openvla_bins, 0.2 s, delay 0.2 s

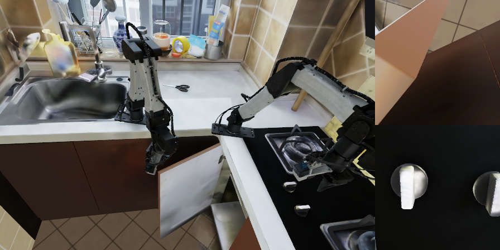R 400 178 659, -15 75 64, -19 -66 73, 44. L -110 165 925, 2 78 63, -94 -19 27, 0. Camera 663, 8 -75 -65

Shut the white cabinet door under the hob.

128 128 128 128 128 128 123 140 139 119 124 142 132 0
